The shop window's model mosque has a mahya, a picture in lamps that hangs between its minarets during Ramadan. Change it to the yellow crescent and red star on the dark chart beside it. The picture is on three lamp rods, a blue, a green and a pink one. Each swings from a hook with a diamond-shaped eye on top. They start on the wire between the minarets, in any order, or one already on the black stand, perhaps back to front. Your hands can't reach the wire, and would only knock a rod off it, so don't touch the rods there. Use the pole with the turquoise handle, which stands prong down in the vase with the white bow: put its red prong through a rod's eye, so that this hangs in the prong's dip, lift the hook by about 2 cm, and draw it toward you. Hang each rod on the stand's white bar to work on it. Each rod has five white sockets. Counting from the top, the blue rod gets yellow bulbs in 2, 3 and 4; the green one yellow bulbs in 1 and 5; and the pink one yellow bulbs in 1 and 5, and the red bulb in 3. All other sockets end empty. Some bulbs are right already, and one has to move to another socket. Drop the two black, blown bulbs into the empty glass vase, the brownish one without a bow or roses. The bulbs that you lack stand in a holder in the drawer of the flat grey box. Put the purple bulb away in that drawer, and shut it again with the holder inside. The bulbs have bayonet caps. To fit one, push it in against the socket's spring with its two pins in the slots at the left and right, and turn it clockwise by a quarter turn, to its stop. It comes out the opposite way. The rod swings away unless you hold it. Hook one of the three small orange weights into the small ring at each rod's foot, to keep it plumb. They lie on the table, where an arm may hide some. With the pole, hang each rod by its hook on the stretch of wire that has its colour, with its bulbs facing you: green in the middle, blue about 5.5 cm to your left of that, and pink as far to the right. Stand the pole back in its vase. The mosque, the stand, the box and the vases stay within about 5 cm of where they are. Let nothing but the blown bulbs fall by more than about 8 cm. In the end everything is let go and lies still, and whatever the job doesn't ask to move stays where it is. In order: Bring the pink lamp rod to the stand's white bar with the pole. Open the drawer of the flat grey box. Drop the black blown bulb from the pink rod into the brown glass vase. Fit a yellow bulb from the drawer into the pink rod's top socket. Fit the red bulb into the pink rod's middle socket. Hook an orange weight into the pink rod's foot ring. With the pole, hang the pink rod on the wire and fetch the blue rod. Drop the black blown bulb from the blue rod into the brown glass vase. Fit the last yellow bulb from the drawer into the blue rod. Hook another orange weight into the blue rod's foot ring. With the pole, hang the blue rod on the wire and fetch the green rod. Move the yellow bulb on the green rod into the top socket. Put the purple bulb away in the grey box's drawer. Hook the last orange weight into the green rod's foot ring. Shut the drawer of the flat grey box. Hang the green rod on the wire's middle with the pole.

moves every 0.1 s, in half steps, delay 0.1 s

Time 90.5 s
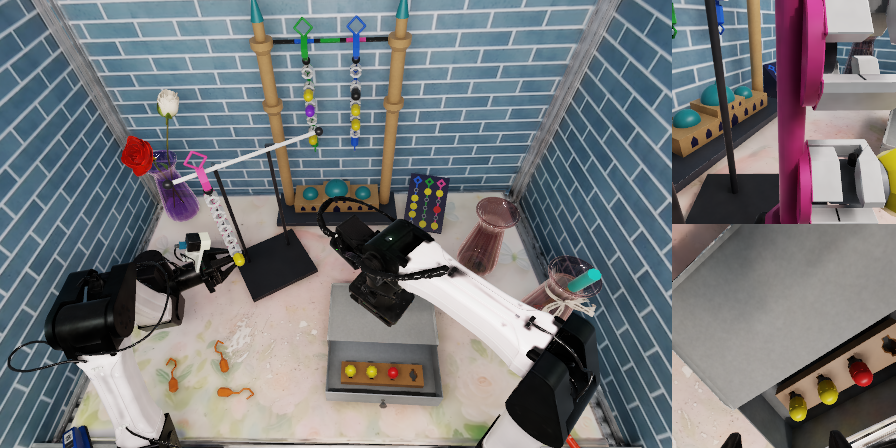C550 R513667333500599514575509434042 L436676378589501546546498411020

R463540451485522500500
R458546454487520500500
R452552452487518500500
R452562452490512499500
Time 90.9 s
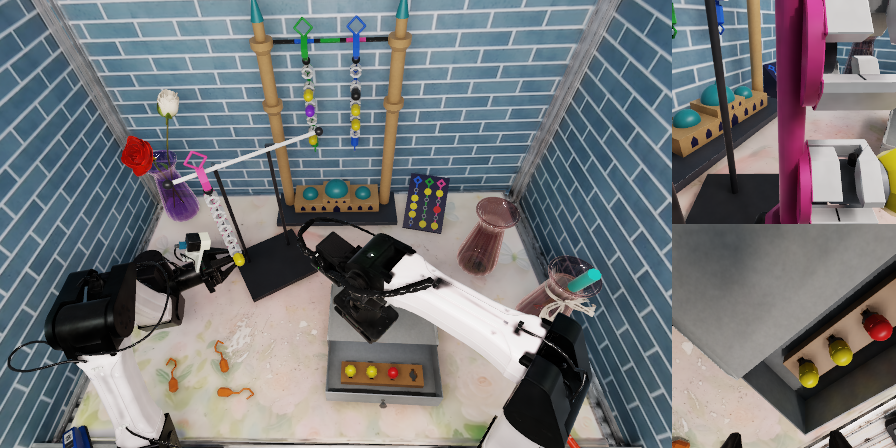C550 R505670326496599509569509428042 L436676378589501546546498411020

R463568464492510498500
R474564475495508496500
R493560481494506494500
R507554485495504490500
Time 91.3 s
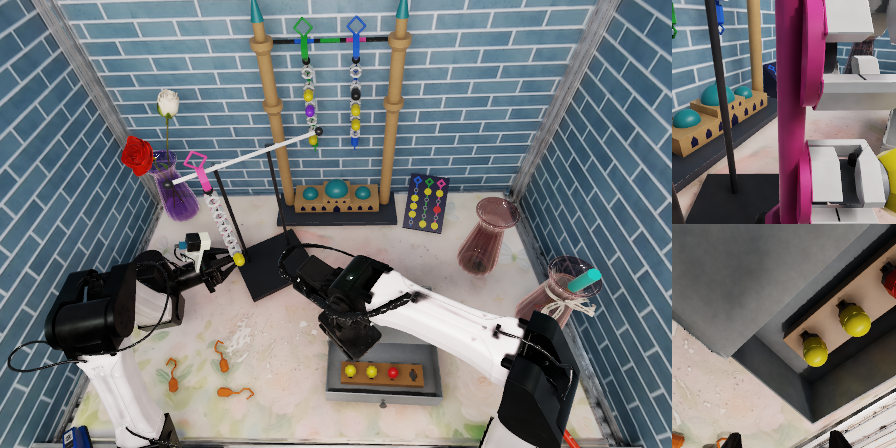C550 R498677321493600506566509426042 L436676378589501546546498411020

R517552484493502488500
R520548483494502486500
R520544483494500486500
R520542483494500486500
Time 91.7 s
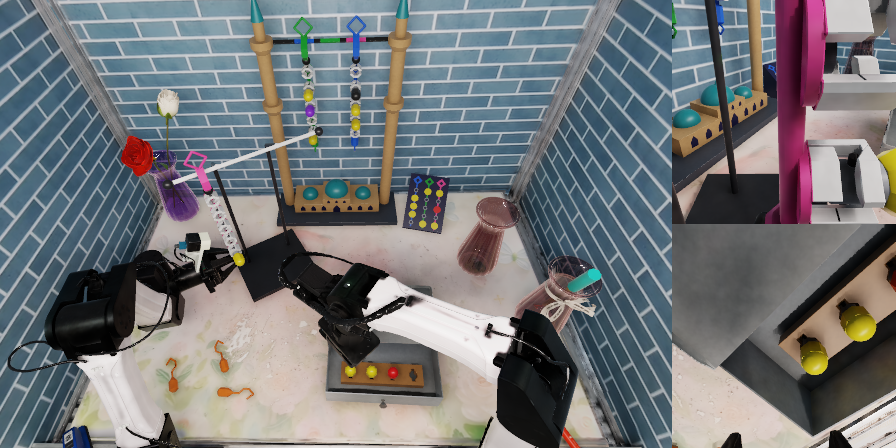C550 R498681320494600505565508424042 L436676378589501546546498411020

R520540483494500486500
R522540482494500486500
R522540482494500486500
R520534483494500486500
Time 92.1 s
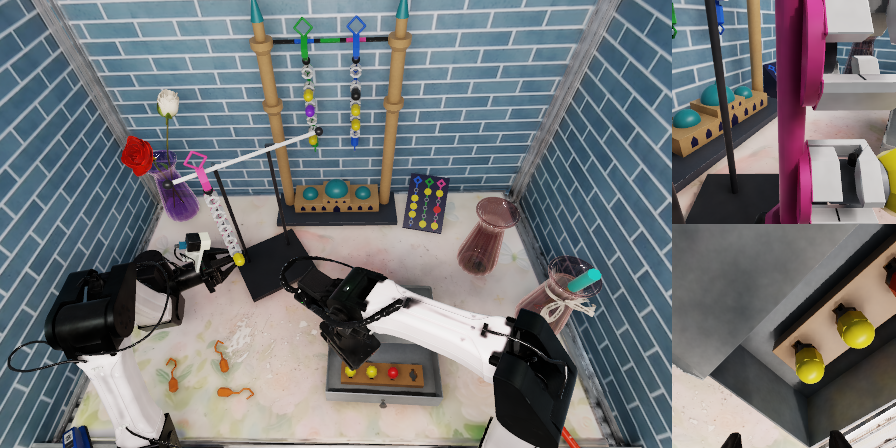C550 R499684319495600504565507424042 L436676378589501546546498411020

R517528484496500486500
R517526486495500488500
R517524486495498488500
R519524485495498488500
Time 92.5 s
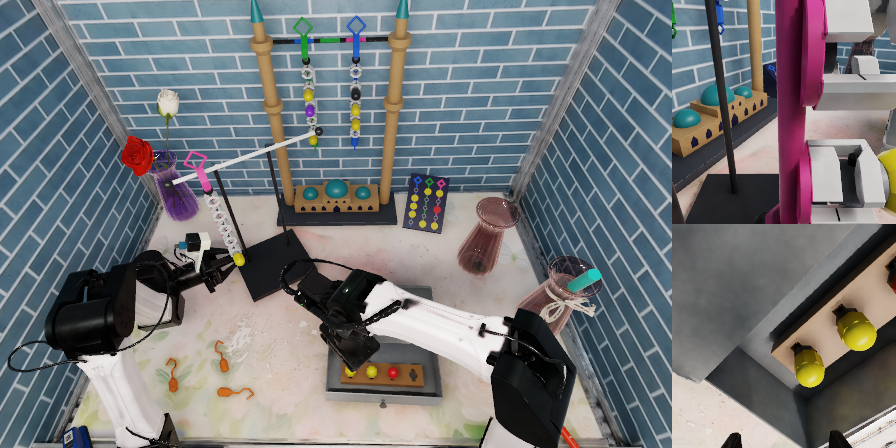C550 R499685319495600504565507424042 L436676378589501546546498411020

R519524485496500486500
R518520489495500488500
R512512493497500491500
R513506498500500494500
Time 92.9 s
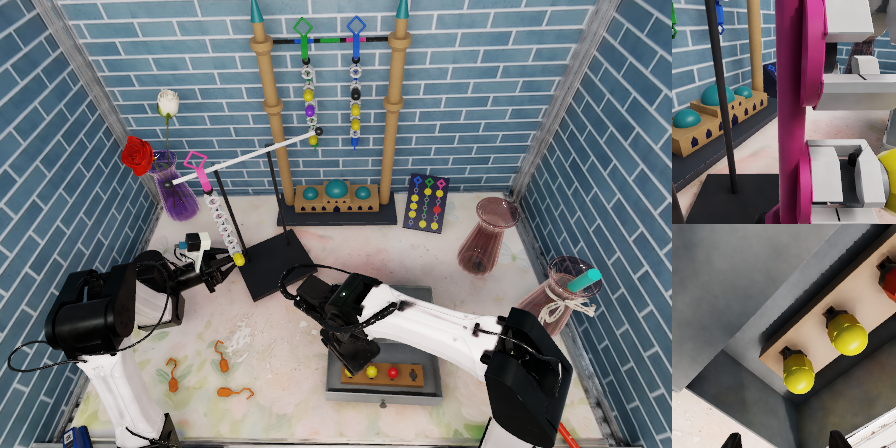C550 R500687317498600502565503424042 L436676378589501546546498411020

R511502499
R508500500
R504496501
R501496502
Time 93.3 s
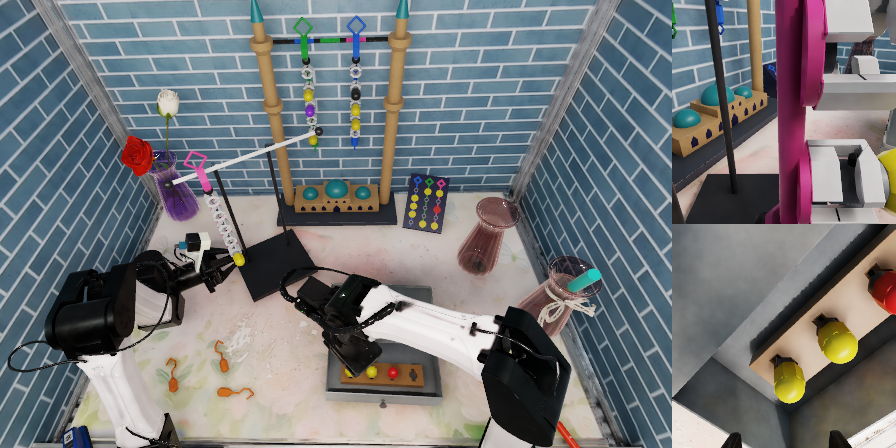C550 R501688317501600502565501424042 L436676378589501546546498411020

R499496502
R498496501
R498496501
R498496501
R498496501
R498496501
R498496501
R498496501
R489516507508500500500
R481534513515502498500
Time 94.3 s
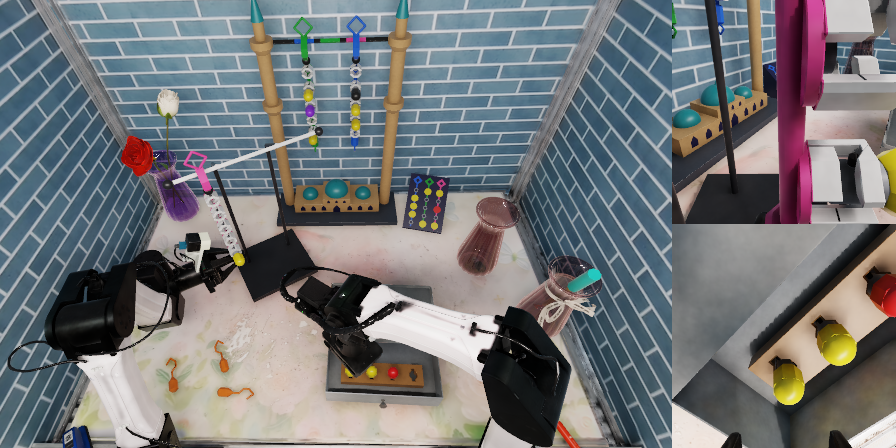C550 R501688317501600502565501424042 L436676378589501546546498411020

R481552509516500496500
R486564504510500495500
R491566503506500494500
R494564505
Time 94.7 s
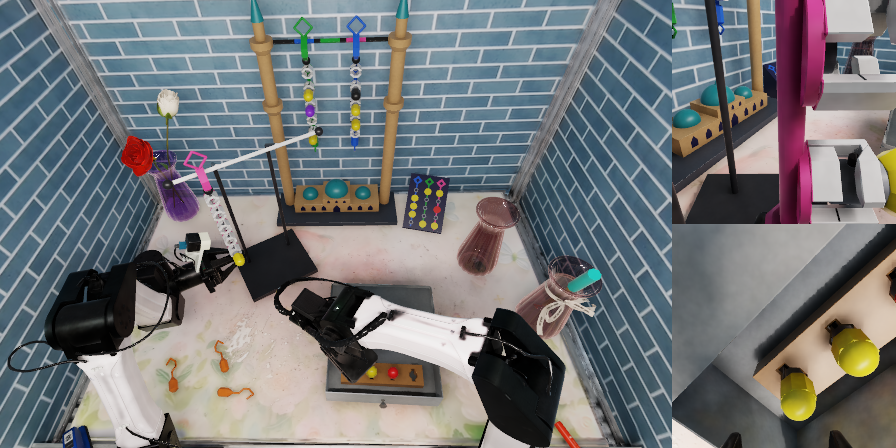C550 R499694317503600508566504425042 L436676378589501546546498411020

R500558500501500496500
R507556496500500494500
R507544498
R504530499
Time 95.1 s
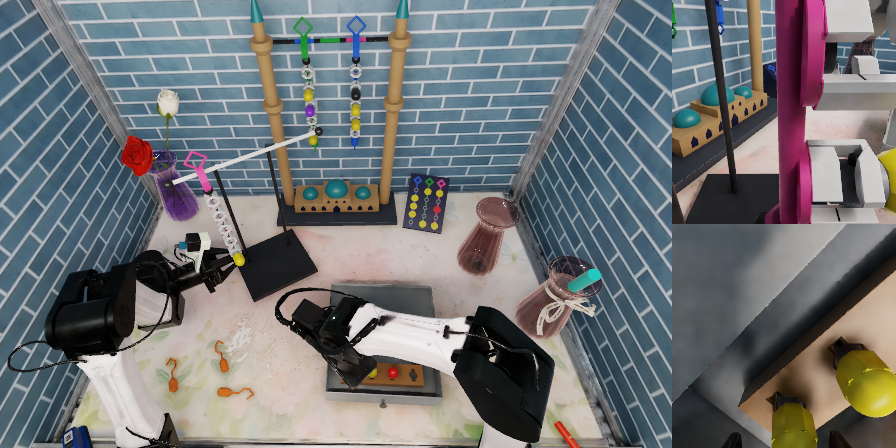C550 R500701316505600508566503425042 L436676378589501546546498411020

R500520500
R500516500
R502516499499500498491
R502516499499500498491
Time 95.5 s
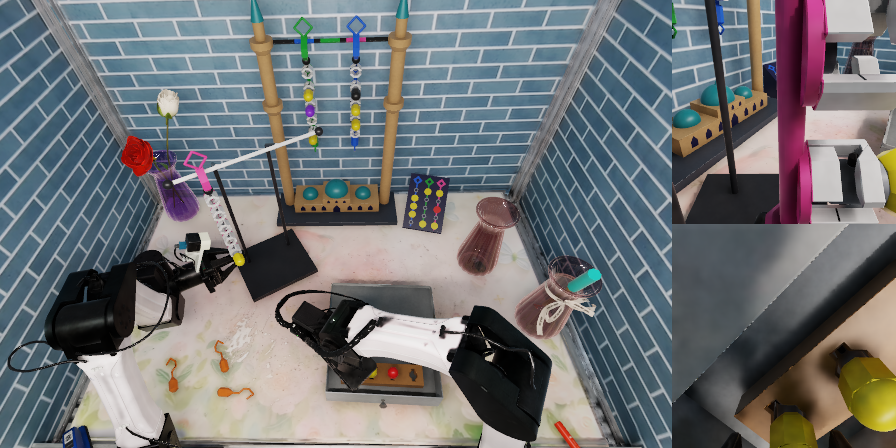C550 R500702317505600508566503425040 L436676378589501546546498411020

R504516499499500498482
R502512499499500498482
R502506501501500498482
R500502500500500500485
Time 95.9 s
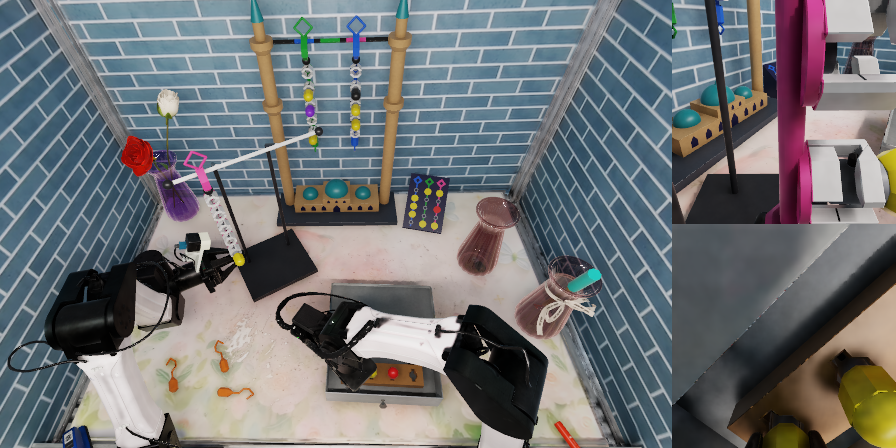C550 R500704316506599508566502425021 L436676378589501546546498411020

R500502500500500500491
R500502500500500500491
R498492501501500502491
R495482503505500506490
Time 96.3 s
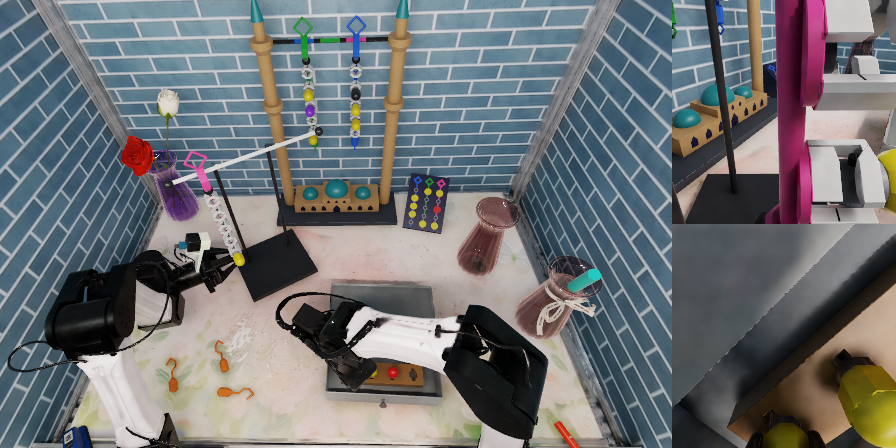C550 R500704317506599508566502425021 L436676378589501546546498411020

R501470498505500506490
R506462495503500505490
R512442493
R517424491501500502490
R513400498506498502490
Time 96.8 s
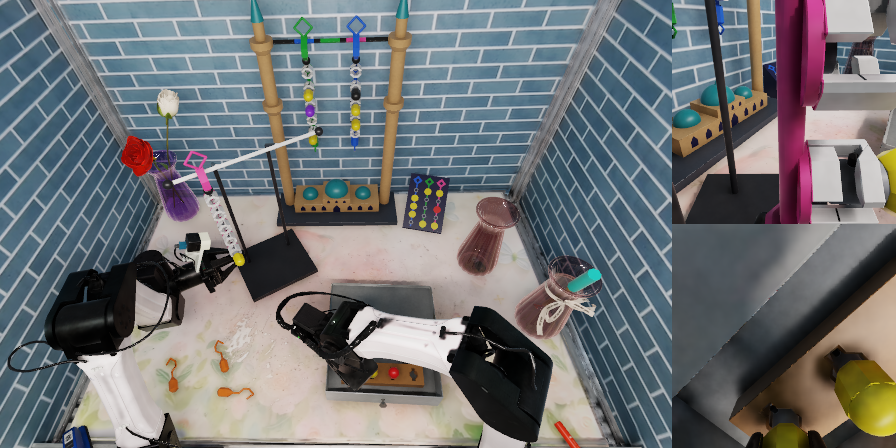C550 R501702316506599509566503425021 L436676378589501546546498411020

R506382508508496500490
R496380520517490499490
R492386525523484494490
R491404522527476487490
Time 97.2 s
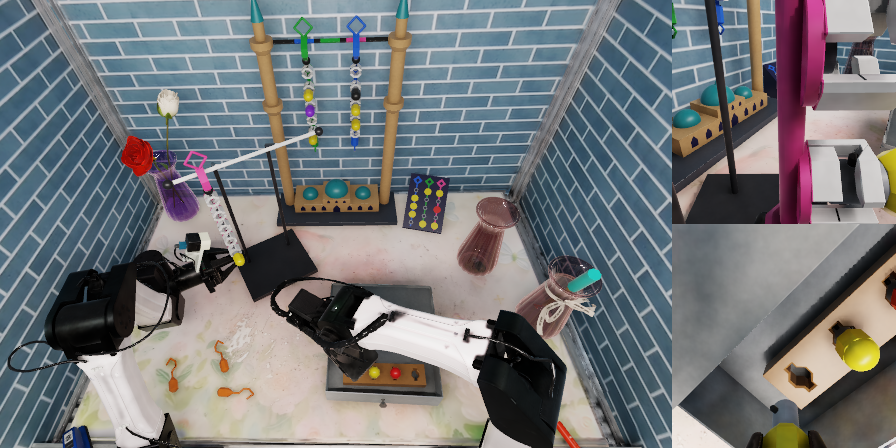C550 R500688318506599514567506426021 L436676378589501546546498411020

R488414526529470480490
R485428529531466474490
R482438532532464470490
R484442533535464469490
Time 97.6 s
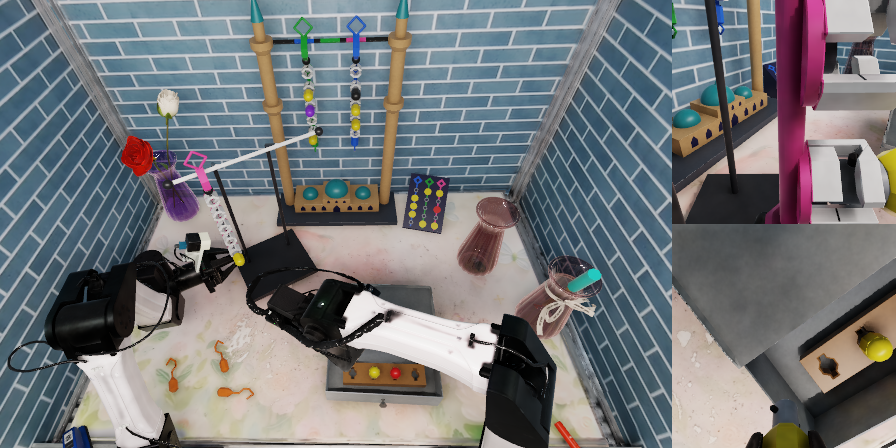C550 R495677322509595528578511438021 L436676378589501546546498411020

R481438534536464471490
R478434537536464471490
R476432539538464472490
R473432540538464472490
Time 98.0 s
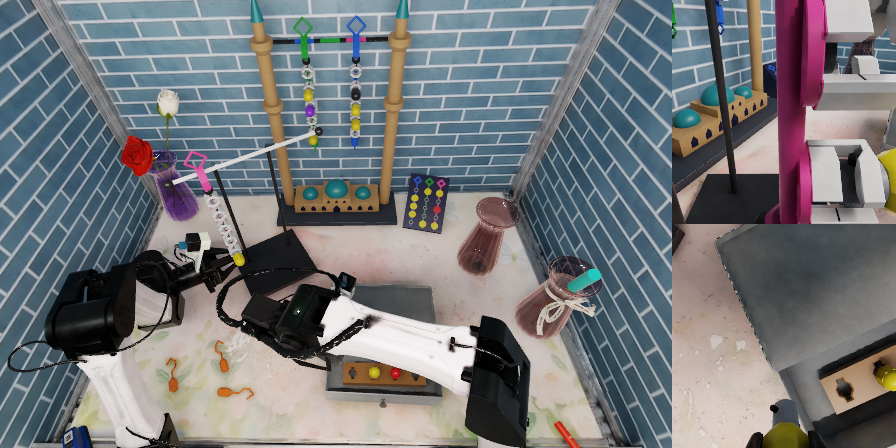C550 R490671325514588545589509455021 L436676378589501546546498411020

R474432538538462470490
R471428539538462472490
R469426539540462472490
R466426538540464472490
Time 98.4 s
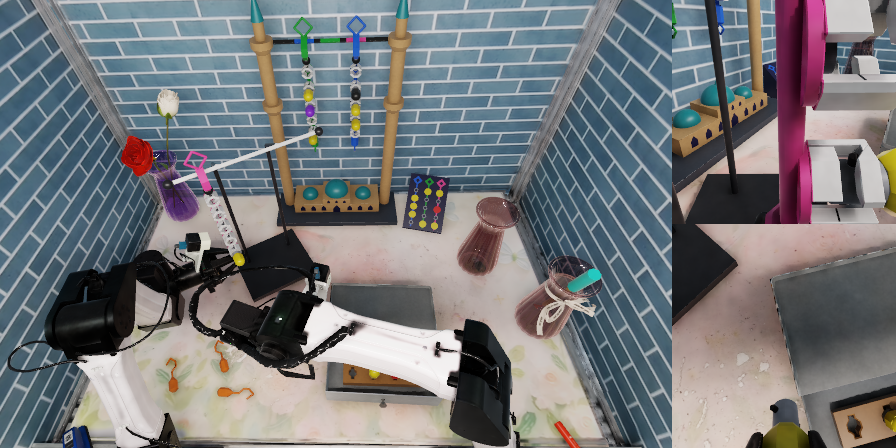C550 R484665329515578561596502473021 L436676378589501546546498411020

R461424538541464475490
R456424541543464475490
R454420540542464477490
R450416539544464480490
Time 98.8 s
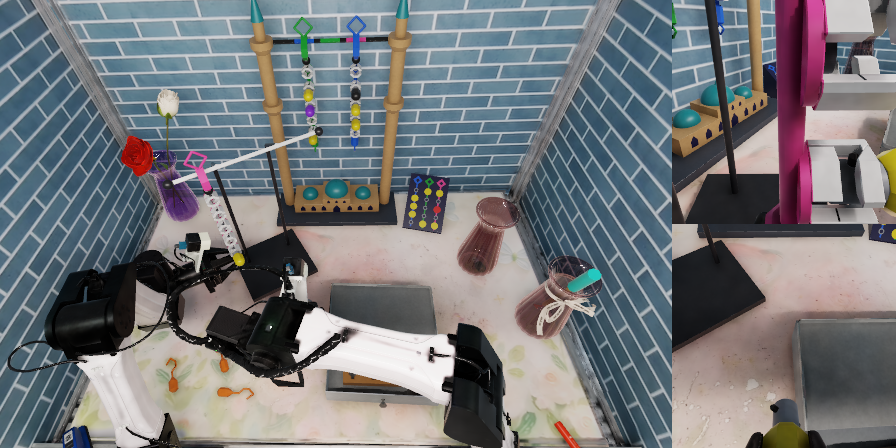C550 R479658333512565575599491491021 L436676378589501546546498411020

R449414539544464480490
R449412537546464480490
R454408534545466482490
R457396531546466485490
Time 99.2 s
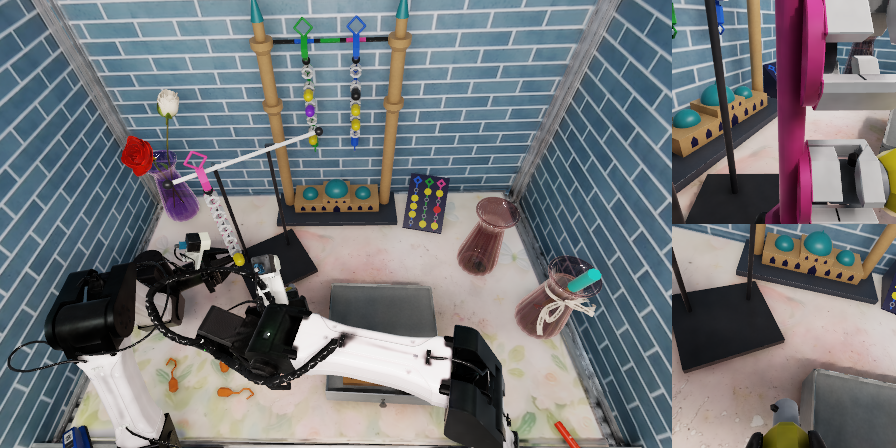C550 R472654338505551586597477509021 L436676378589501546546498411020

R460374528547466491490
R465364525548466494490
R467362526547466496490
R470370524546466493490
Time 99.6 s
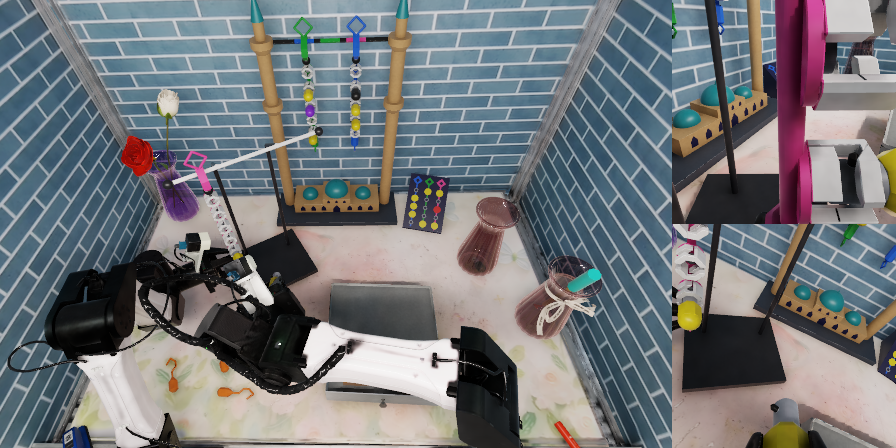C550 R465648342493537593589460523021 L436676378589501546546498411020

R472374525546466493490
R470376524544464494490
R470376524543462496490
R470374522542460498490
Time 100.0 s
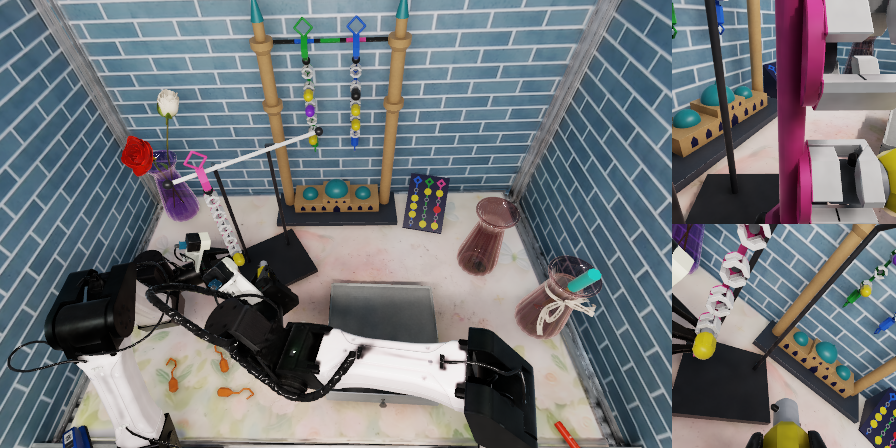C550 R460643345480524595577443530021 L436676378589501546546498411020

R469374518542460498490
R473378519540464500490
R475380520537466501490
R468392524530474505490
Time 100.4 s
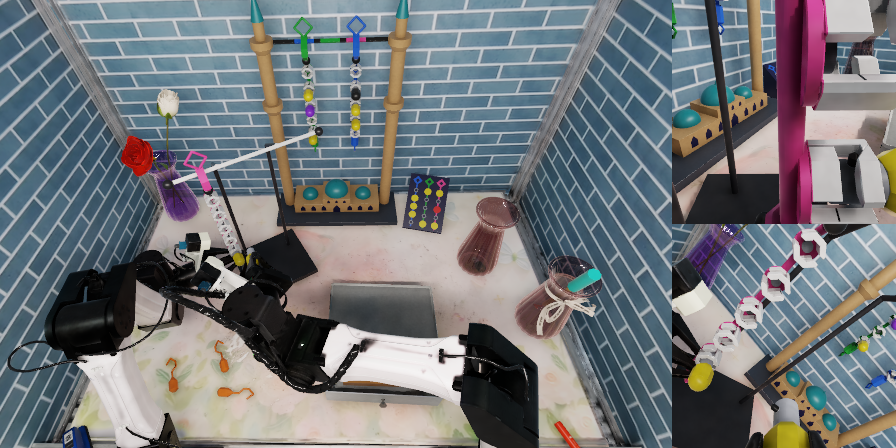C550 R456638349467515593563430534021 L436676378589501546546498411020

R458404527525478508490
R441412530519484514490
R434422532516486517490
R449434524511490518490
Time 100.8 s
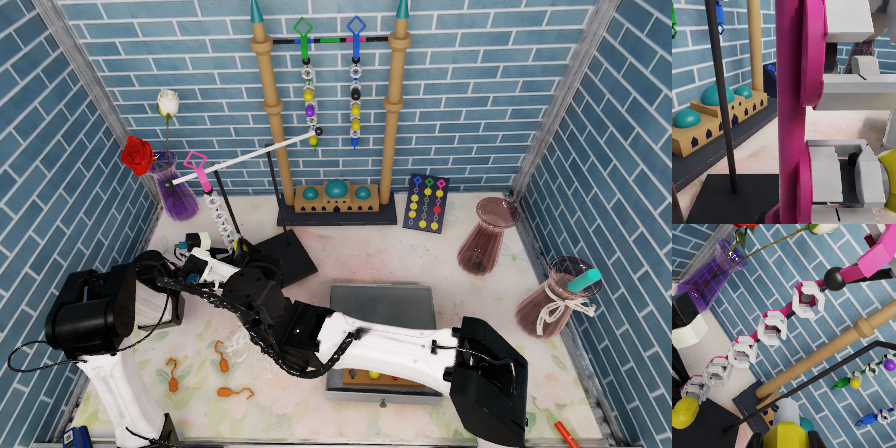C550 R449633353460510591557425534021 L436676378589501546546498411020

R463438524509492517490
R473434527509494517490
R476432532509494517490
R485438523509494517490
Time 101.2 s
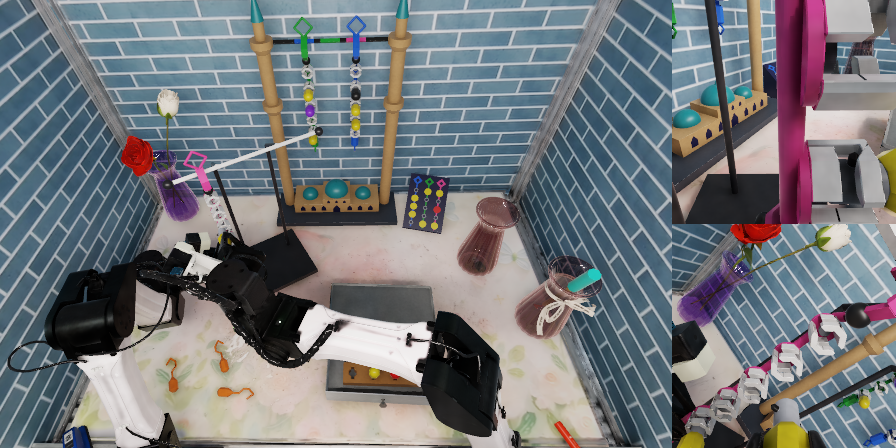C550 R442633357458509590557425534021 L436676378589501546546498411020

R490442520507494517490
R492440519507494517490
R491434522509496517490
R493434523509496519490
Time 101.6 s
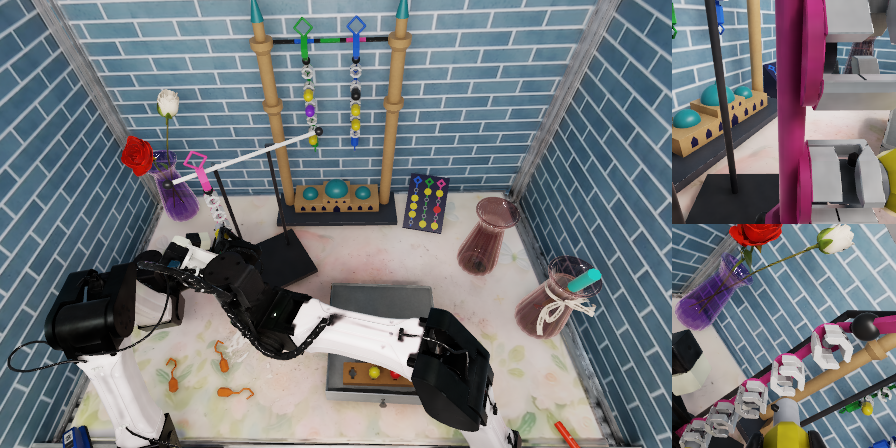C550 R441633360458509590557425534021 L436676378589501546546498411020

R491436522509496519490
R492438519509496517490
R493438515509496517490
R497438511509496517490
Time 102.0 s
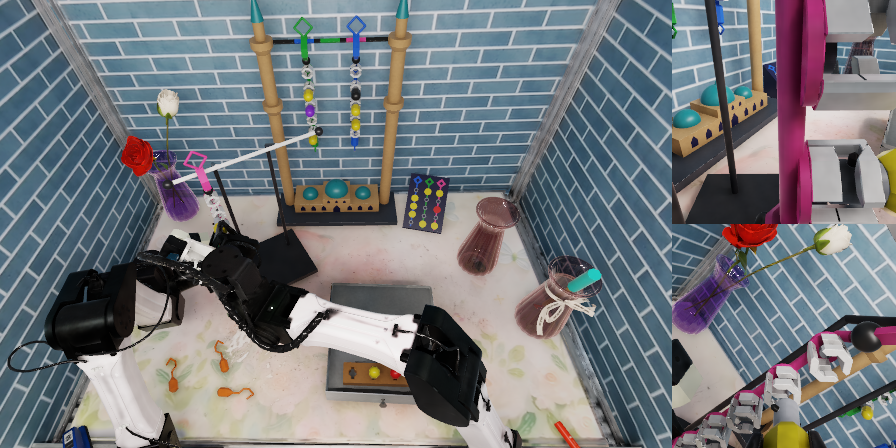C550 R439632362458508591558425533021 L436676378589501546546498411020

R497436510509496517490
R500436508509496517490
R500436506509496517490
R500436506509496517490
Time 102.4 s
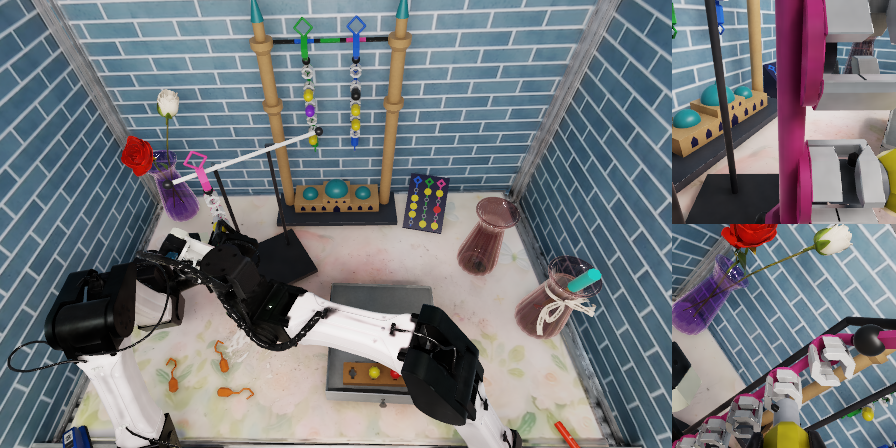C550 R439632363459508591558425533021 L436676378589501546546498411020

R500436506509496517490
R501442504507496517490
R501458502507496512490
R501474498504498507490
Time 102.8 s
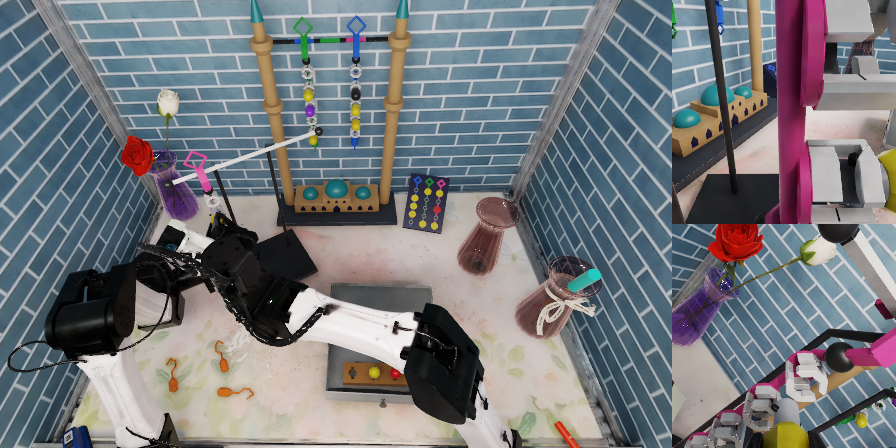C550 R439627364458504591561427532021 L436676378589501546546498411020

R501480496503498505490
R503484497
R503486497
R503488497
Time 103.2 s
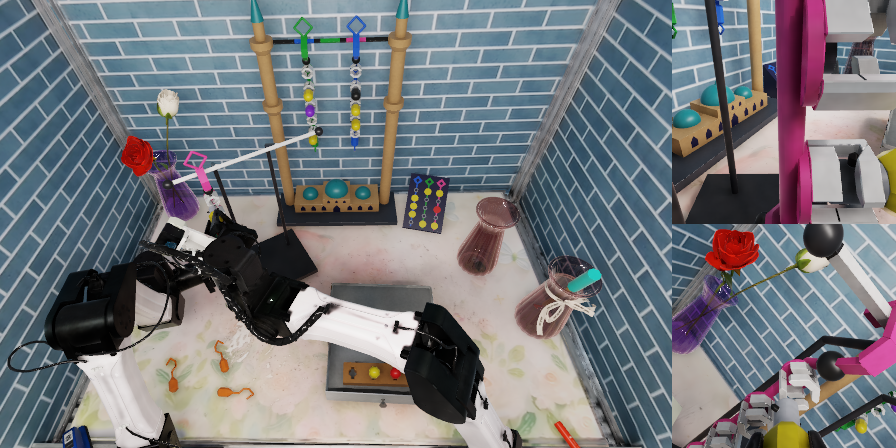C550 R439626364457503590562428532021 L436676378589501546546498411020

R505490497
R505490497
R505490497
R505490497
R503490497
R505490497
R504490499
R502492499
R502494499
hold
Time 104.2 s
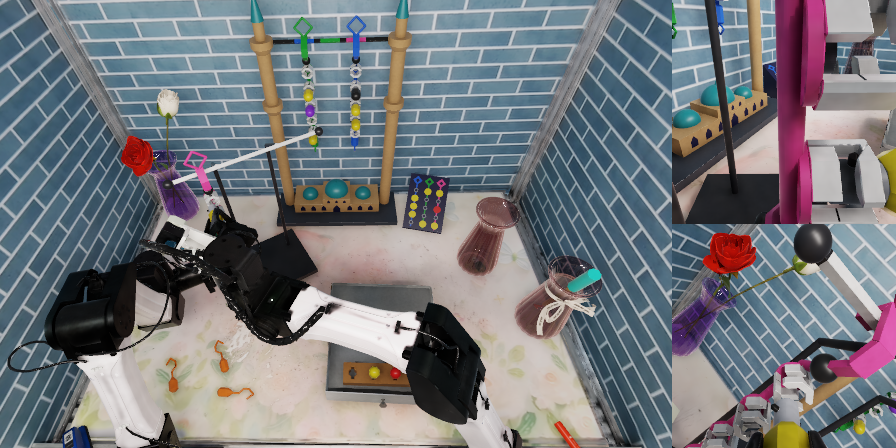C550 R439625364457502590562429532021 L436676378589501546546498411020

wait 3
R503502505
R507502511500502500490
R507502511
R503502509500500500490
R501502509500498500490
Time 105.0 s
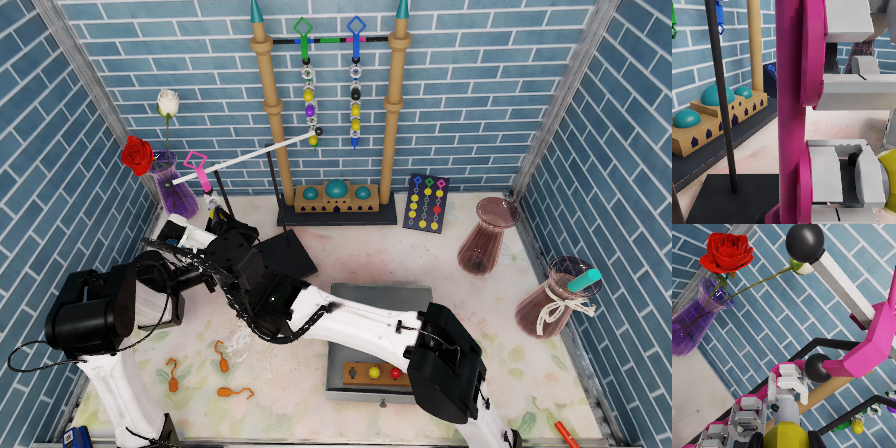C550 R440624365457502590563429531021 L436676378589501546546498411020

R498502508500494500490
R497502510500494500490
R498502512500494500490
R498502512500492500490
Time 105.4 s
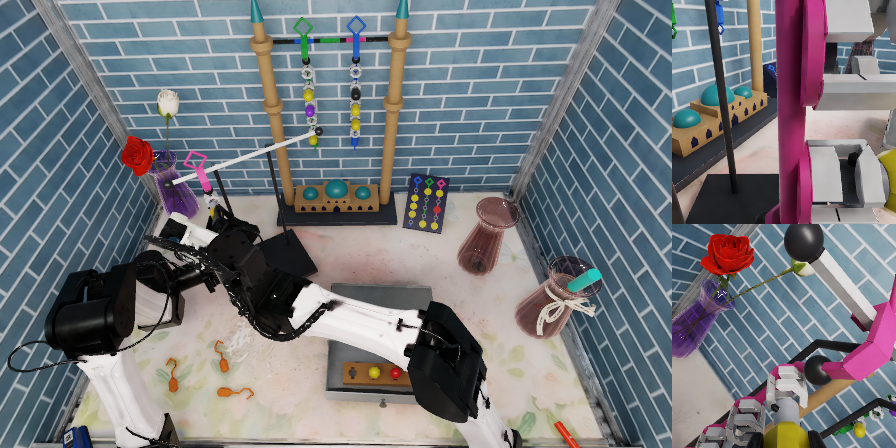C550 R439624366455502589562429533021 L436676378589501546546498411020

R497502510500492500490
R497502510500492500490
R496502507500492500490
R496504507500492500490
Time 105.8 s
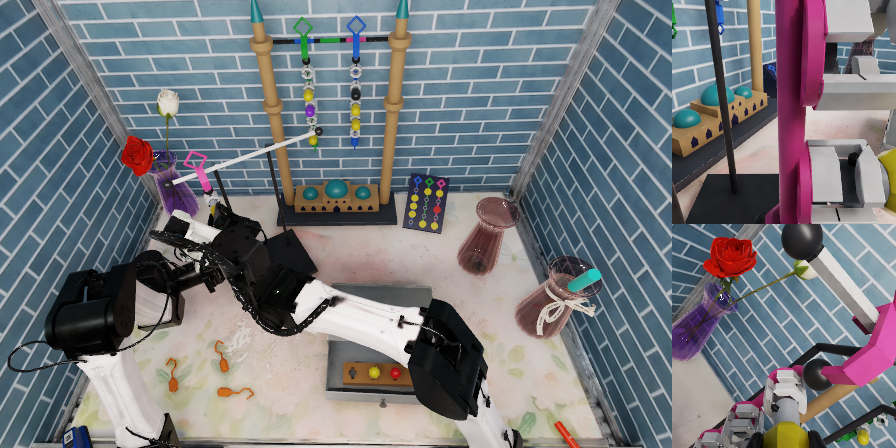C550 R439624367452502588561429535021 L436676378589501546546498411020

R497502510500492500490
R497502510500492500490
R497504510500492500490
R497504510500492500490
